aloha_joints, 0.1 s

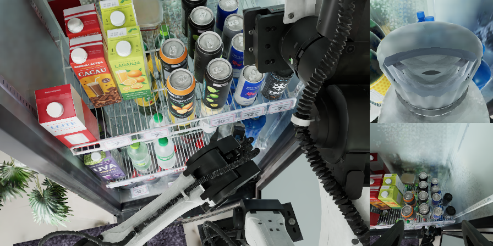R joints -14 58 96 -70 -6 -7, 239 -199 847, 84 -9 -54, -8 -100 5, 74. L joints -67 174 71 77 -41 -12, 285 -224 246, 87 -36 -33, -41 -91 -9, 74. Camera -17 -15 1210, 35 -8 -93, -23 -97 0
[-1.166, 3.035, 1.233, 1.342, -0.724, -0.216, 0.79, -0.242, 1.012, 1.667, -1.228, -0.112, -0.127, 0.79]

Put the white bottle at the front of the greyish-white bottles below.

[-1.113, 3.107, 1.342, 1.344, -0.826, -0.279, 0.36, -0.242, 1.012, 1.667, -1.228, -0.112, -0.127, 0.79]
